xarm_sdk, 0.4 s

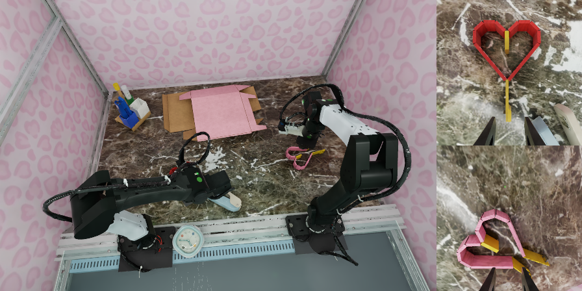R 290 -317 79, 9 -4 -100, 86 -50 10, 28. L 150 128 69, 45 18 -88, 42 -91 3, 30. Camera -164 39 869, 52 -2 -85, -8 -100 -3
right.set_servo_cartesian([290.0, -317.5, 79.5, 174.3, -0.3, 60.1])
right.set_gripper_position(259)
left.set_servo_cartesian([150.3, 127.8, 69.2, 177.8, -28.8, 26.1])
left.set_gripper_position(279)

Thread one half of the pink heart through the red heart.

right.set_servo_cartesian([290.0, -314.3, 83.7, 175.7, -2.3, 8.3])
right.set_gripper_position(311)
left.set_servo_cartesian([149.2, 135.9, 69.4, 179.7, -30.1, 25.2])
left.set_gripper_position(283)
